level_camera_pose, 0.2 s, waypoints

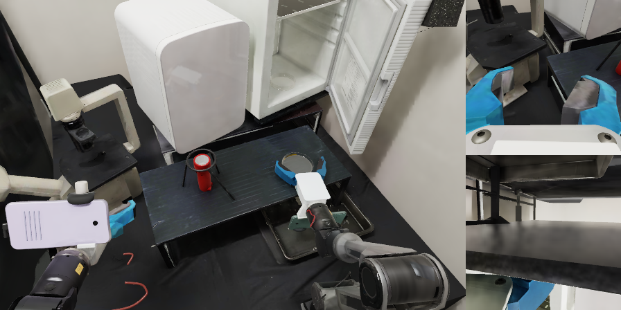R 200 674 613, -13 24 96, -99 2 -14, 123. L -280 569 384, -5 40 91, 100 0 6, 70. Camera 839, 0 73 69, 100 0 0
R550669403487524596401502486123 L430642346495540591600500506070

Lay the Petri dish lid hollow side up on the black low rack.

R550658403487522597401498487124
